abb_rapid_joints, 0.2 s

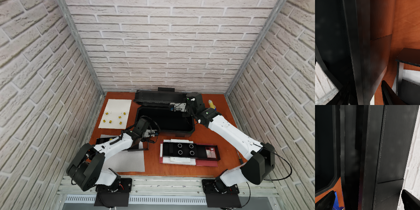R joints 33 86 78 -24 19 -76, 411 -104 279, 84 16 -52, 51 6 86, 93. L joints -33 80 41 -14 -20 67, 318 164 90, 65 -3 -76, -76 5 -65, 46. Camera -118 60 895, 63 0 -78, 1 -100 1
T_ROB_R: MoveAbsJ [33.3,86.5,77.6,-23.7,19.3,-76.2], vmax, fine, tool0;
T_ROB_R: g_MoveTo 93.3;
T_ROB_L: MoveAbsJ [-33.2,80.4,41.3,-14.2,-19.8,66.6], vmax, fine, tool0;
T_ROB_L: g_MoveTo 46.0;

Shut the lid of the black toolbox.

T_ROB_R: MoveAbsJ [36.9,82.3,69.3,-27.6,21.4,-72.8], vmax, fine, tool0;
T_ROB_R: g_MoveTo 93.1;
T_ROB_L: MoveAbsJ [-35.2,75.4,41.5,-19.9,-21.2,64.6], vmax, fine, tool0;
T_ROB_L: g_MoveTo 46.2;
